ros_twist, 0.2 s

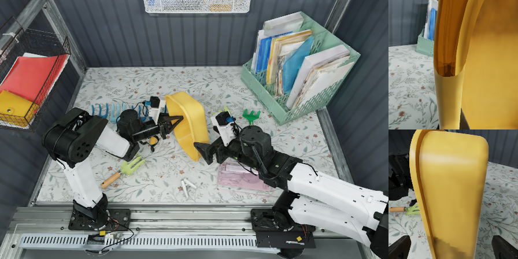R 202 -58 205, 60 74 -31, 73 -66 -15, 89. L 329 43 135, 45 -89 -5, -84 -44 31, 3. Camera -196 -37 840, 56 3 -83, 1 -100 -3

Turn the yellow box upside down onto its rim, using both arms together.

right_twist: {linear: {x: -0.001, y: -0.001, z: -0.002}, angular: {x: 0.01, y: -0.02, z: -0.03}}
right_gripper: {position: 0.090}
left_twist: {linear: {x: 0.000, y: 0.000, z: 0.000}, angular: {x: 0.00, y: 0.00, z: 0.00}}
left_gripper: {position: 0.000}
